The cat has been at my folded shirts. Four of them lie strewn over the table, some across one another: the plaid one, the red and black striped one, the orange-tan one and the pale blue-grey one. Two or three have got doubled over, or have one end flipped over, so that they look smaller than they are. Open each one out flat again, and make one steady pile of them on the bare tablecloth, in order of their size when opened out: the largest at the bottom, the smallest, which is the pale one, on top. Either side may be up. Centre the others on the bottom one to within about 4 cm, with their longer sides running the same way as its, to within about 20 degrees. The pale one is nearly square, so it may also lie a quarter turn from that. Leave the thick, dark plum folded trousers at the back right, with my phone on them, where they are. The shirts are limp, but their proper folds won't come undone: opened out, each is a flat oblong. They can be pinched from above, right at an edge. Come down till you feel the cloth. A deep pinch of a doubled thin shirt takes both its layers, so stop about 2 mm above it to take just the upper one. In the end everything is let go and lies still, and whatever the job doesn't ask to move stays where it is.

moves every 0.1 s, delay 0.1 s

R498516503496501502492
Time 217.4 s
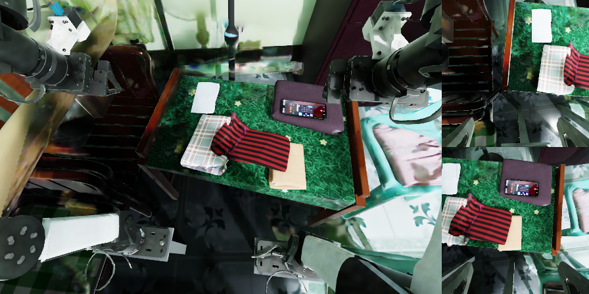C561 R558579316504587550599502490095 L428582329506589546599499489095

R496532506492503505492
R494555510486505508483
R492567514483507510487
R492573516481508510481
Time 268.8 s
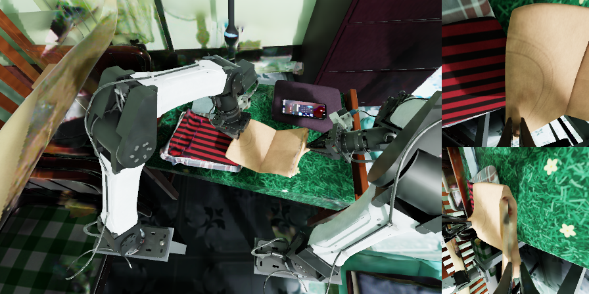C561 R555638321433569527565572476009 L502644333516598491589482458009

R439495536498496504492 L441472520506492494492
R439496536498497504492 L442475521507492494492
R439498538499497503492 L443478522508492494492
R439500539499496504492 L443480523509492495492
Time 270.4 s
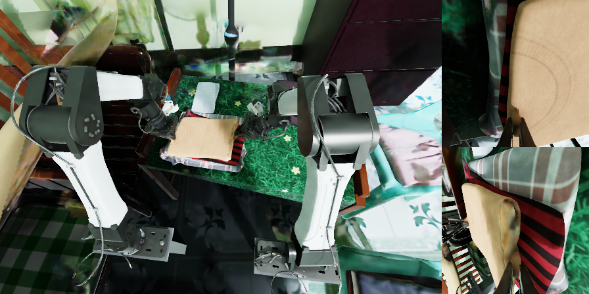C561 R505659345428568511567573490009 L446662345519598497596481481009

R499510503498502502492 L507493508504501496492
R498510502497502502492 L507493507504501496492
R499509502497503502492 L507492507504501496492
R499509502497503502492 L508492506504501496492
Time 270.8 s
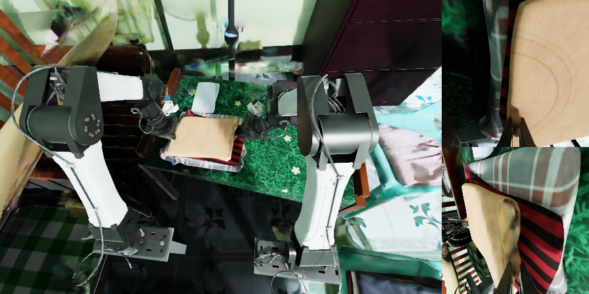C561 R505659346428568511567573490009 L446663345519598498596481481009

R499508502497502502492 L508492506503501497492
R498505501498502501492 L507492505503501497492
R498502501 L507492504503500497492
R498499501 L507492504502500497492
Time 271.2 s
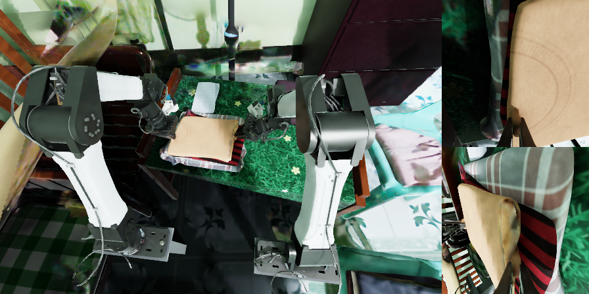C561 R505662346427568511567574488009 L446663346519598499596481480009

R498499500 L507493503502500497492
R498499500 L507493502501500497492
R498499500 L507493502501500497492
R498499499 L507493501501500497492
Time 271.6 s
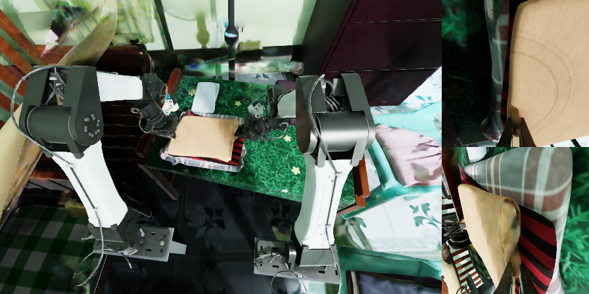C561 R505662346427567512566574488009 L446663346519598499596481480009

R498499499 L507493501501500497492
R499499499499500500514 L506493502501500497514
R499499499499500500506 L506492502501500497507
R500497499499500500515 L505491502501500497515
R501496498500499500507 L502490502501500498507
R506487497500499500513 L499482504502500499512
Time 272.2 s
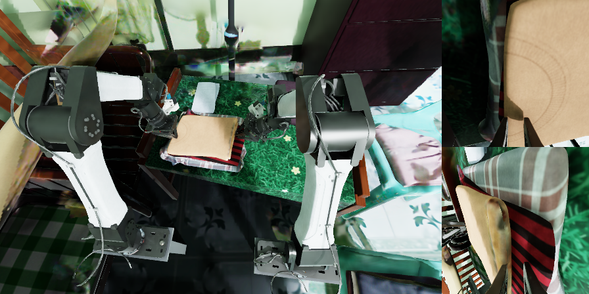C561 R505662347427568512566574486023 L447662346521598499596479480024

R511478497500499500508 L496473505502500499507
R522466502501499494507 L499463513504498500506
R529454509503498489500 L502456519506496501500
R542452528506498474500 L513464535510493505500
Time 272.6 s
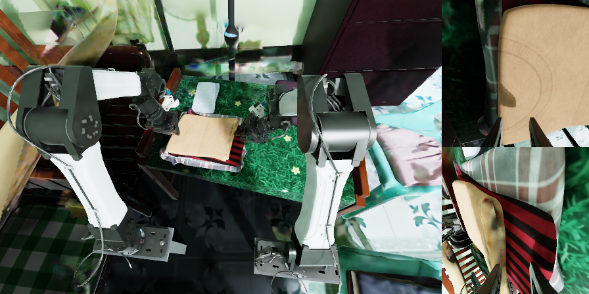C561 R507660346428569509567572483033 L449657349524597501595477478032

R551457539506498462500 L523474545512489508500
R559470542503498451505 L532486555515486510500
R564483538499499444505 L533497562516482512500
R560501525494500447500 L529506567517479513500
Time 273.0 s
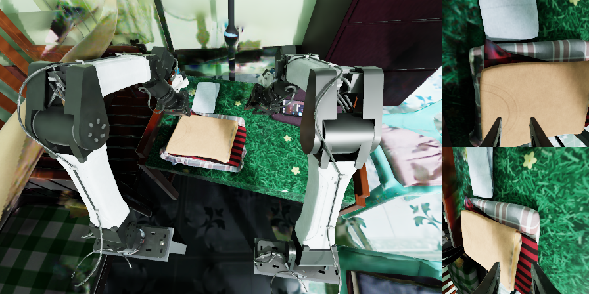C561 R518643364452585520586550491037 L462647362524596516595480477033

R556509513491500452500 L526507572518477513500
R546508499490500465500 L521512570517479512500
R538502494493500475500 L517518566516480511500
R528497490495500484500 L508529554511483510500
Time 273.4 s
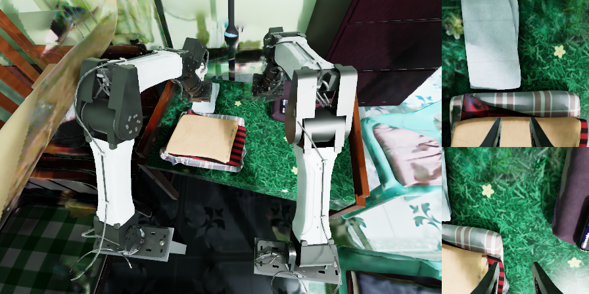C561 R529645373489598517599513489038 L479651383516593533598488486033

R520496491496499489500 L503538545507486509500
R516495494498499492500 L496532533505489508500
R513494496498498493500 L491522526505490507500
R512494497499498494500 L487509517505491507500
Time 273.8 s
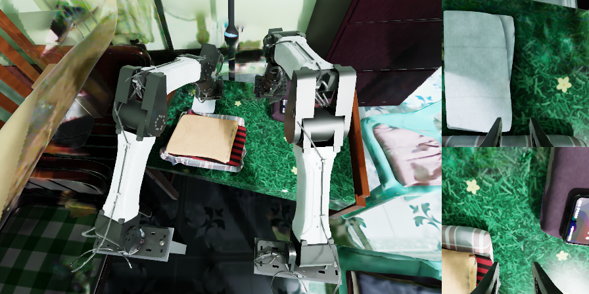C561 R532646371495599514599507489038 L484663392512593535599490491033

R510494498499499495500 L486500516505492507500
R507498498499499497500 L486498514505493507500
R505498499 L486500512504493507500
R502499500 L484504508503493507500
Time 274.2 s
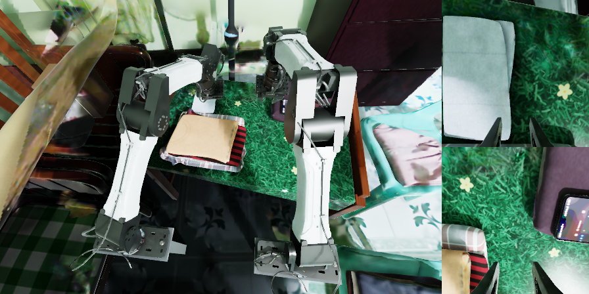C561 R533644371499599514600502491038 L485662394513592538599490492033

L484505507503493507500
L485504507502494507500
L488503506502495506500
L491501505502496504500
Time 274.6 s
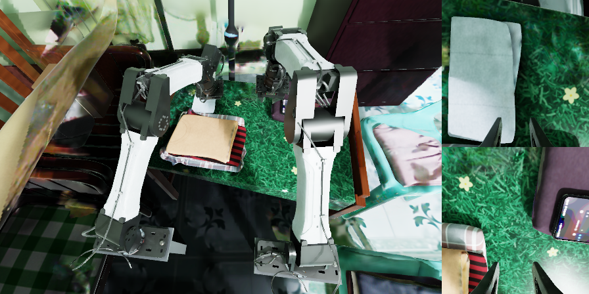C561 R533644371499599514600502491038 L483663395507592539600494495033

L493499502501498503500
L496498501
L498499500
hold
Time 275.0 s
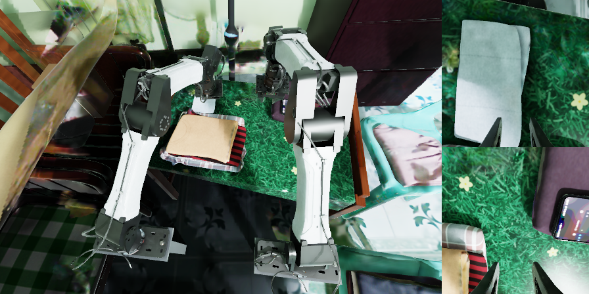C561 R533644371499599514600502491038 L481663396504591540600497497033

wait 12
L502505500
L503511499
L503517500
L502522500500499499500
L501523500
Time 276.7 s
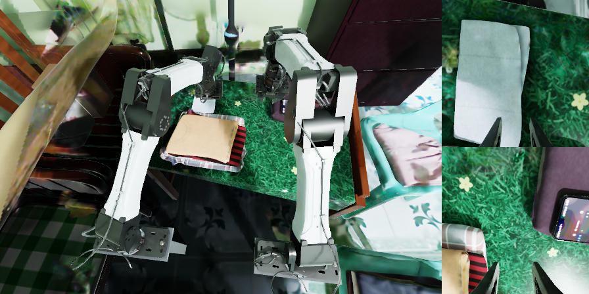C561 R533644371499599514600502491038 L482664396504591540600497497033

L500524498
L500521498
L500519499
L501516500500499500490
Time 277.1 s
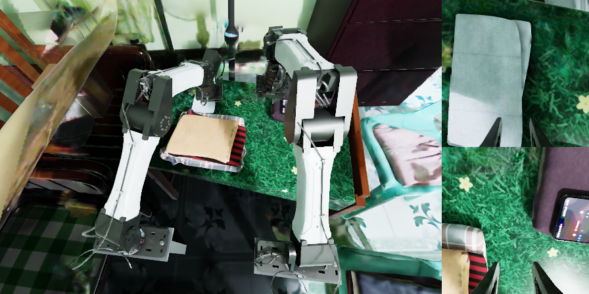C561 R533644371499599514600502491038 L482667396505591541600496497033

L501515499499499500490
L500515498499499500489
L500514498499499500494
L500514498499499500492
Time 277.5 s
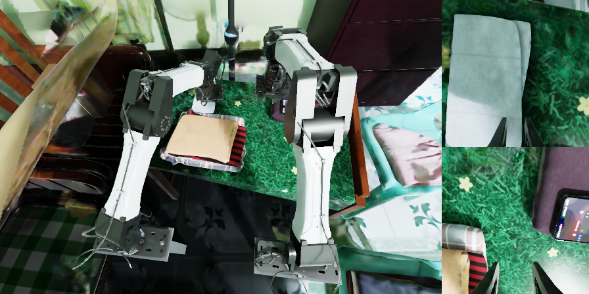C561 R533644371499599514600502491038 L482668396505591541600496497019

L500514498499499500494
L500513498499499500493
L500509498
L501503500500499500495
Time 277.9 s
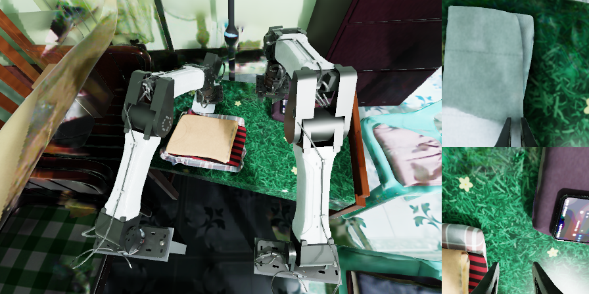C561 R533644371499599514600502491038 L482671396505591540600496497011

hold
L500500500500500500491
L500501500500500500491
L500501500500500500492
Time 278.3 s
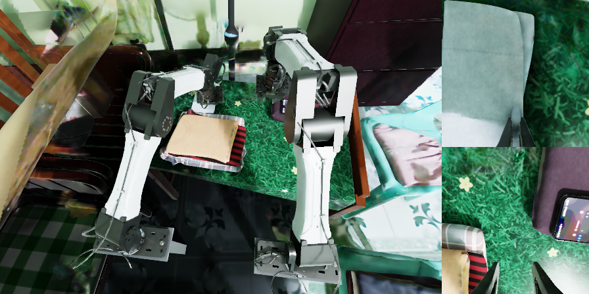C561 R533644371499599514600502491038 L482671396505591540600496498009

hold
hold
hold
hold
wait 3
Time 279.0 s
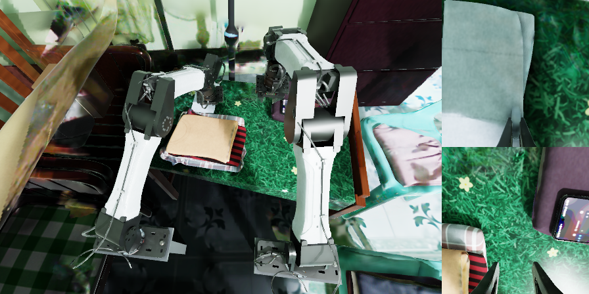C561 R533644371499599514600502491038 L482671396505591540600496498009

hold
hold
hold
hold
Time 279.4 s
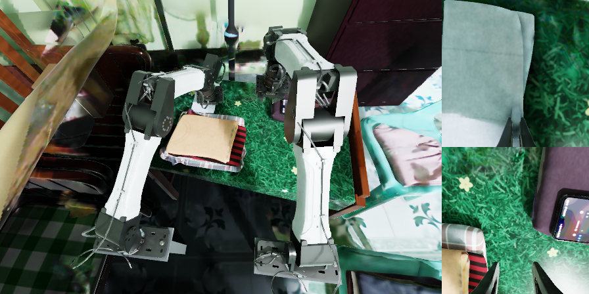C561 R533644371499599514600502491038 L482671396505591540600496498009

hold
hold
hold
L508494499
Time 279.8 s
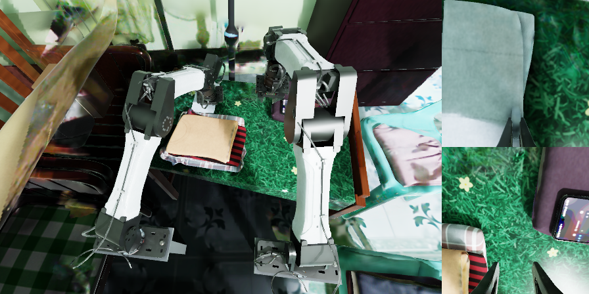C561 R533644371499599514600502491038 L482671396505591540600496498009

L517487497
L529481496
L540477494
L543477494499500497492
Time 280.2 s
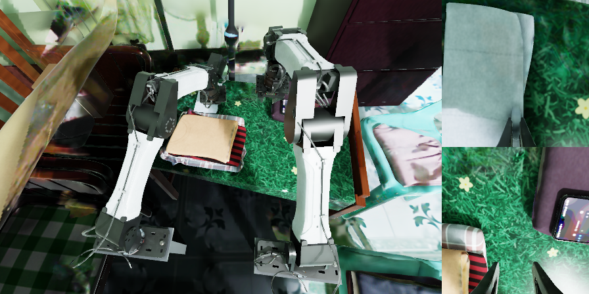C561 R533644371499599514600502491038 L487670395505591540600496497009

L539479493498500495492
R499500501 L518475495495499489492
R499501502501501500500 L501470496492500484492
R490504510505502502500 L482460500491500476492
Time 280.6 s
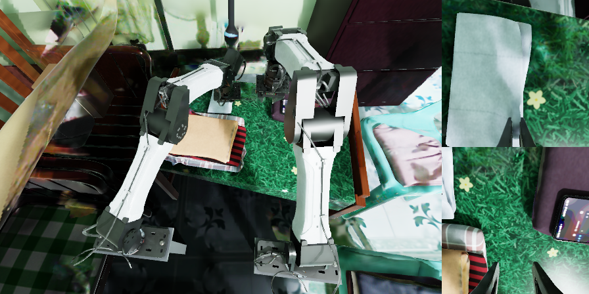C561 R533644371499599514600502491038 L500666393513592537599488494009

R483508517508504504500 L468446505492500470492
R468514531514507507500 L458437509495500466492
R454520541519509509500 L458430514499501463492
R443525551523510511500 L468437514503504466492
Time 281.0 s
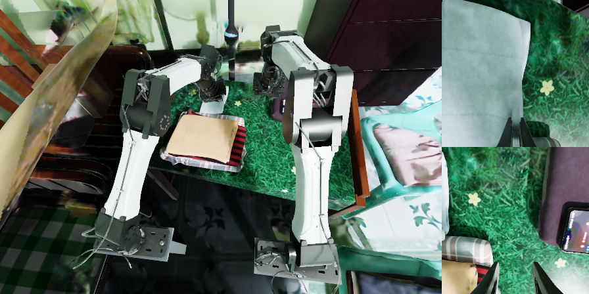C561 R527646379497597526599507486038 L486661393536589527592462503009

R440526556525511513500 L477447508503506470492
R445527558524511512500 L492457504504506478492
R451527557522511511500 L501461501504506485492
R461527551516509508500 L506462501505505490492
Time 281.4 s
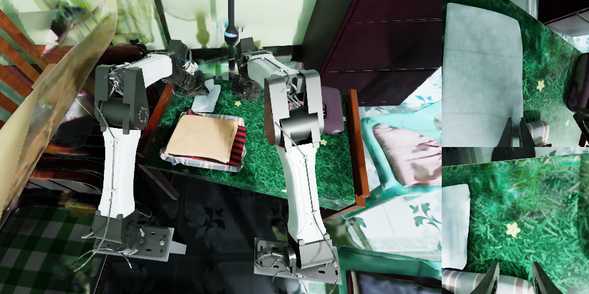C561 R510657391490590542596519482038 L477657396553580526583444505009

R467523547513507505500 L506463501506504493492
R478512536510505503500 L505465502506504494492
R487505524507503501500 L504465502506503495492
R495499513504502500500 L504465503506503496492
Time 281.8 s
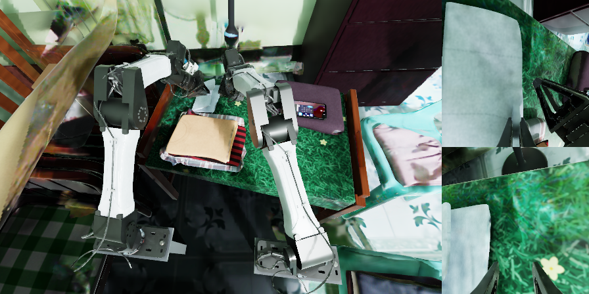C561 R499668403487585551594527479038 L478656395557579525581441503009

R499496508503502500500 L504465503506503496492
R501497503 L504467503506502496492
L503472503505502497492
L502483502503501498492
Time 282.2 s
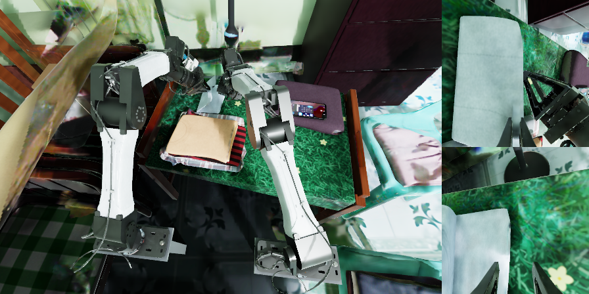C561 R498667405487584553594528479038 L479650395559576527579439500009

L500496501
L499503500
L498504501
L498504501
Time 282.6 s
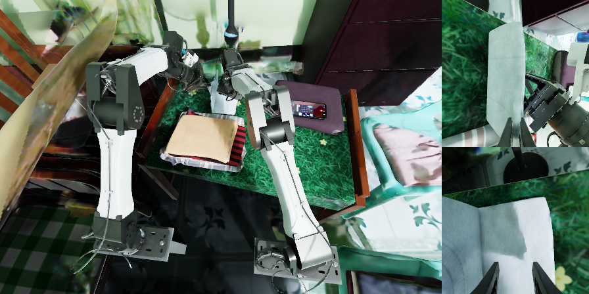C561 R499667405488584553594528478038 L480647396561574528578437497009

L498504501
L498503501
L498503501
L499503501
L498503501
L499503501
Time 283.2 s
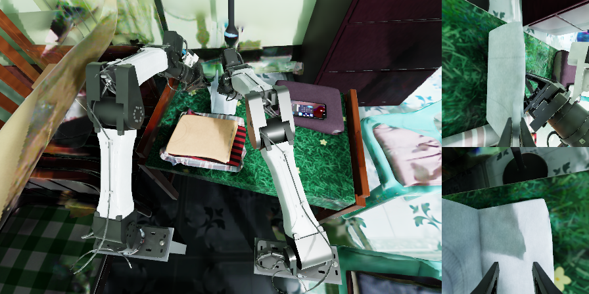C561 R499667405488584554594527478038 L480647395561574527578437498009

L499503501
L499503501
L499504501
L499504501
L499504501
L499504501
L499504501
L499503501
L499503501
L499503500
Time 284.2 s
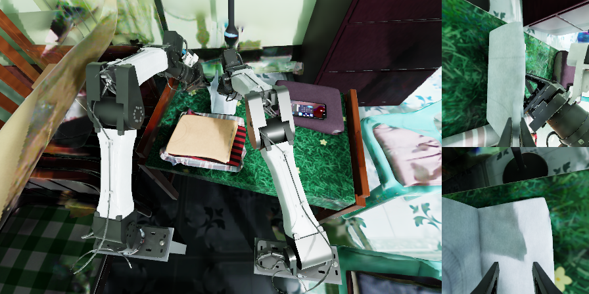C561 R499667405488584554594527478038 L480647396560575528578438498009

L499502500
hold
hold
R507501501
R515504501500499500500
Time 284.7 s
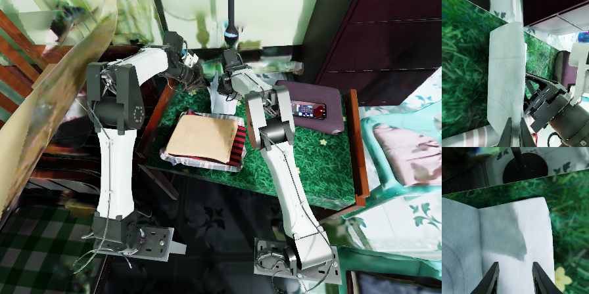C561 R499667405488584554594527478038 L480647396560575528578438498009

R523507501
R528505502501497500500
R525502506503498500500
R522505505
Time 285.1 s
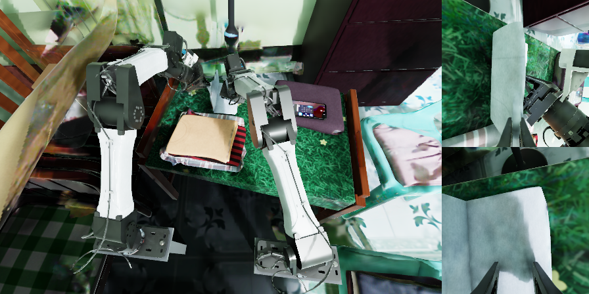C561 R502671404487584553594528479038 L480647396560575528578438497009

R515507503 L501502498
R512510500 L501502496
R511512499499499498492 L502502496
R511513499498499498492 L502502496
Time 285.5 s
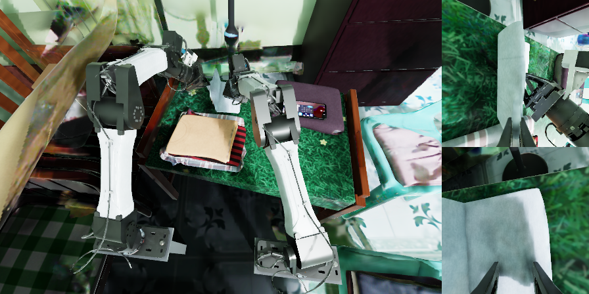C561 R504672405486582555594529481035 L479647397560574529578438498009

R511513498498499498488 L502502496
R509512498498499499492 L502502495
R508513498498499499491 L502502495
R506512498498499499495 L502502495
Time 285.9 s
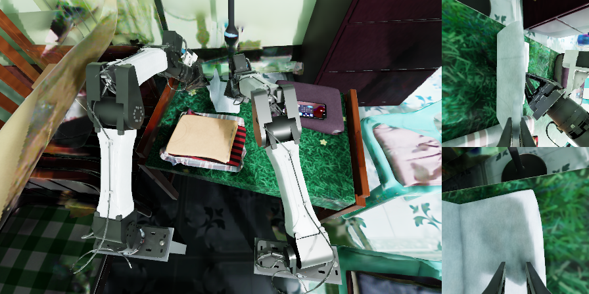C561 R505672405486582555594528480021 L479647397560575529578438498009

R506513498498499499492 L502502496
R506513498498499499494 L502501498
R506513498498499499493
R504512498
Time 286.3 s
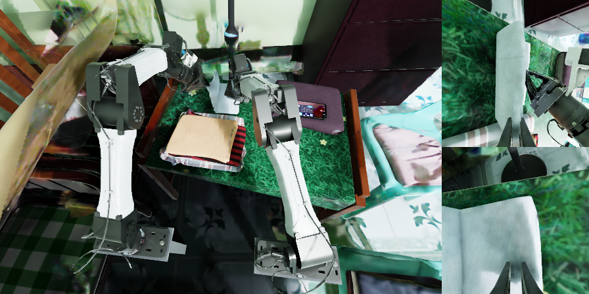C561 R506672406486582555594528481012 L479647396560575528579438499009

R503511497
R502510497
R502510497498501499491
R502509497498501499491
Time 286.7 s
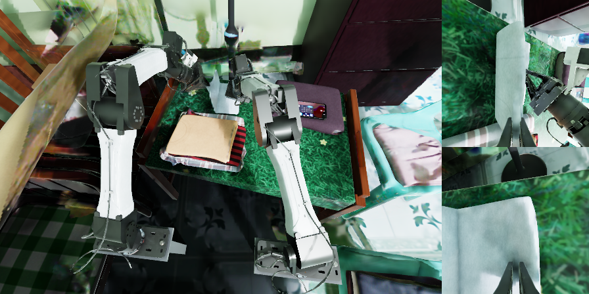C561 R506673406486582555594528482004 L479647396560575528578438498009

R500508497
R500508496
R500508496
R499508496
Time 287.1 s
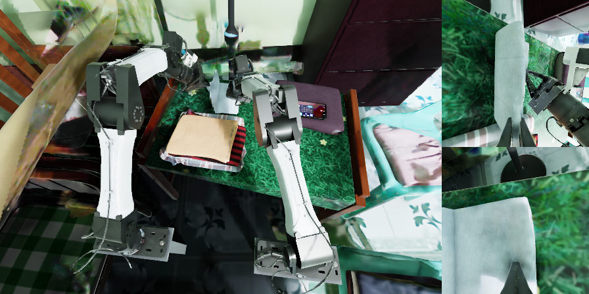C561 R507673406486582555594528481000 L479647396560575528578438498009

R499508496
R500508496
R500508496
R499508496
R499508496
R500508496
R499508496
R500508496
R500506496498500500514
R500504496498500500510
R502502495497500500523
R508500492495501500514
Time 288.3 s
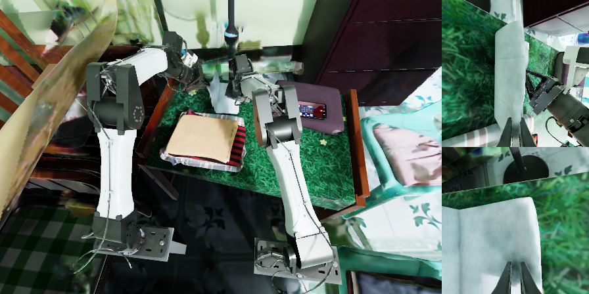C561 R505672406484581556594530483014 L479647396560575528578438498009

R513498489493500501522
R520497486491500502514
R522497485490501501509
R525497486490502500500
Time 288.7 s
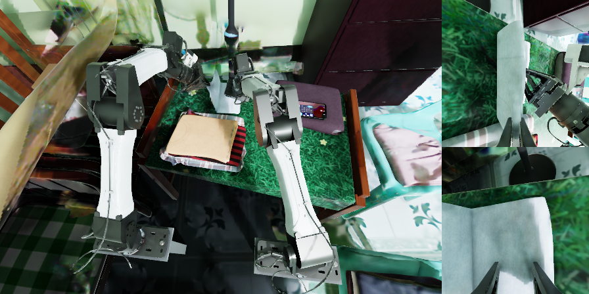C561 R504671407479580555593534486037 L479647396560575528578438498009

R521498486491503499500
R516498486492503498500
R512498487493502497500
R511498487493502497500 L500498501
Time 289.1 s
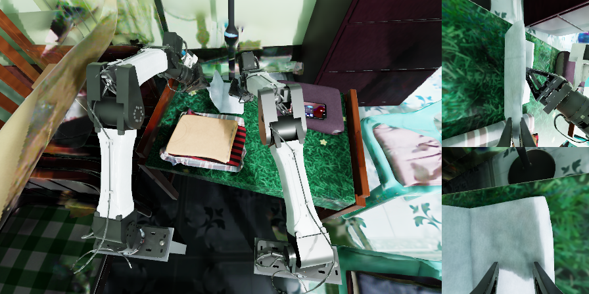C561 R507671406477582553592535485039 L479648396560575528578438498009

R511498488493502497500 L500498501
R511497488494503497500 L500498501
R510497489494503497500 L500498501
R509497489494502498500 L500498502
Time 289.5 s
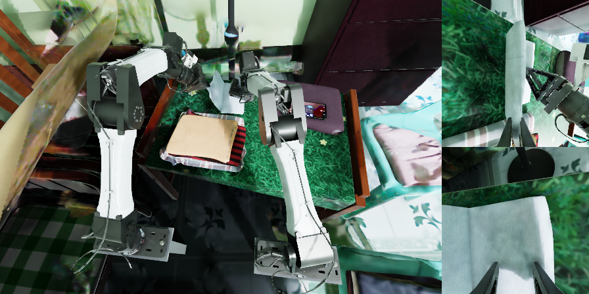C561 R508671406478582552592535484039 L479648396560575527578438499009

R508498491495502498500 L500497502
R506498493497502498500 L500497503
R502498496 L500497505
R499498498 L499497506
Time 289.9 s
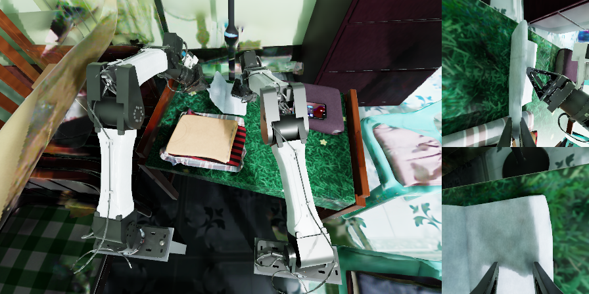C561 R511671404481585549593532481039 L480648394561575525578437499009

R497498500 L499497506503499501492
R496498501 L498497506503499501492
R496497501 L498497506503499501492
R496497501 L498497506503499501492
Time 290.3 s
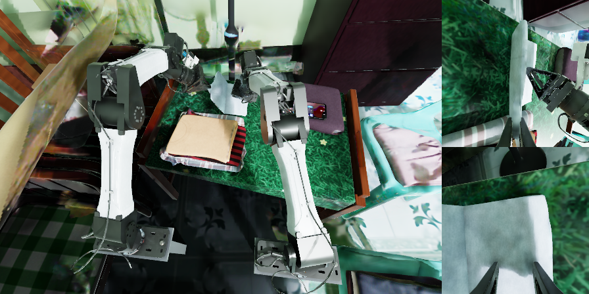C561 R511671403482585549593531481039 L480648394561575525578437499009

R496498501 L498497506503499501492
R496498501 L498497506503499501492
R497498501 L498497506503499501492
R497498501 L498497506
R497498501 L499497505
R497498501 L499497505
R498498501 L499497505
R499498500 L499497505
R499498500 L498497505
R499498500 L498498504
L499498503
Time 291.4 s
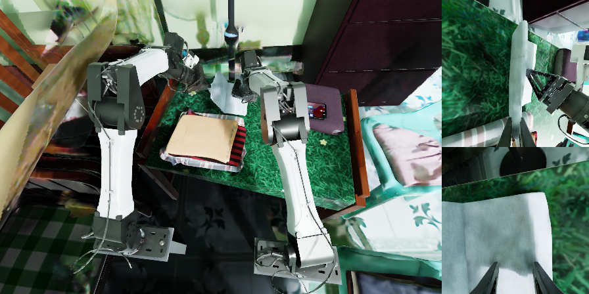C561 R511671403482586549593531480039 L480648395561575526578437498009

L499498502
L499498501
L499498501
hold
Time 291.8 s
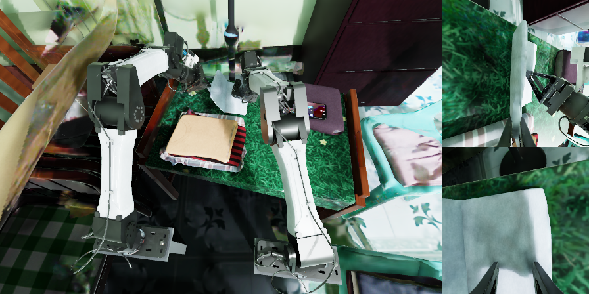C561 R511671403482586548593531480039 L480648395561575527578438498009

hold
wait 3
R499496502
R500494501
R500491501
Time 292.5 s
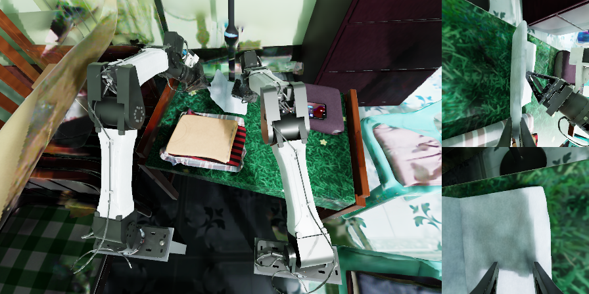C561 R511671403482586548593531480039 L480647396561575527578438497009

R501487502
R503486503501499503500 L500501498
R506483505502499505500 L500502497
R511484508503499509500 L500502497
